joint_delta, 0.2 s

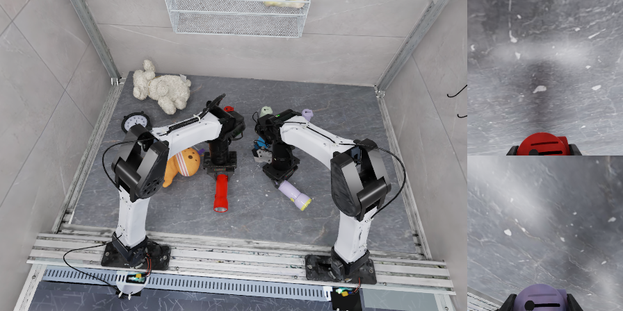R joints 35 112 85 -78 -3 -13, 242 -126 67, -25 -11 -96, 71 -70 -10, 36. L joints -38 118 91 -74 12 -41, 251 62 57, -28 -6 -96, 7 -100 5, 38. Camera -113 8 840, 50 3 -87, 6 -100 1

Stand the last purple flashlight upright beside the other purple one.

R499499501495503500464 L502484501498502504462
